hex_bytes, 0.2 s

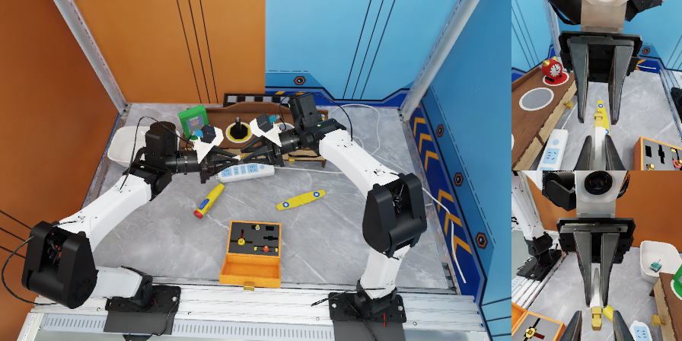R -35 635 454, -95 24 -18, -19 0 98, 28. L -70 644 446, 95 23 21, 22 -3 -97, 12. Camera 905, -1 84 54, 100 2 0

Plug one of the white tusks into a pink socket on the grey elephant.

7F67F77D38037FE80AB4C800800800800800800FFF
